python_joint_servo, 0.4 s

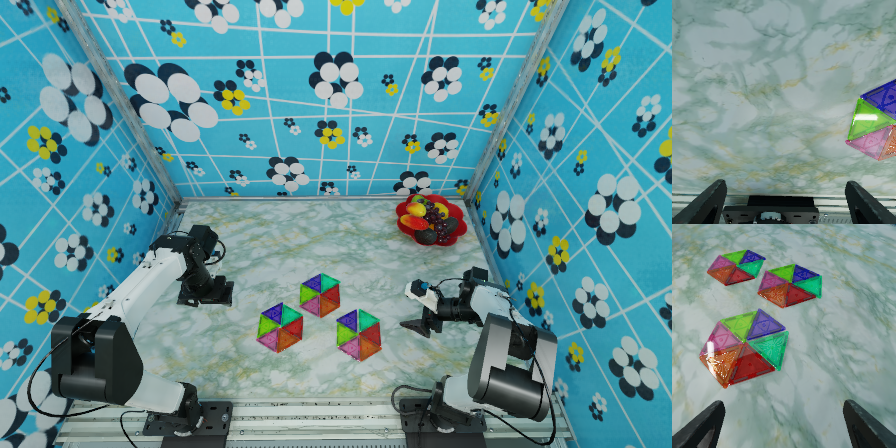R joints -20 82 40 -50 -56 -92, 235 -245 106, 26 78 -56, 94 -33 -1, 84. L joints -6 86 67 -72 0 -7, 248 277 128, -3 1 -100, 0 -100 -1, 84. Camera -116 -49 898, 64 -1 -77, -1 -100 0
right.servo_j([-0.352, 1.426, 0.699, -0.880, -0.974, -1.609])
right.gripper.move(0.084)
left.servo_j([-0.109, 1.504, 1.171, -1.258, 0.002, -0.117])
left.gripper.move(0.084)

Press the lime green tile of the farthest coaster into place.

right.gripper.move(0.085)
left.servo_j([-0.088, 1.497, 1.164, -1.249, -0.002, -0.088])
left.gripper.move(0.085)
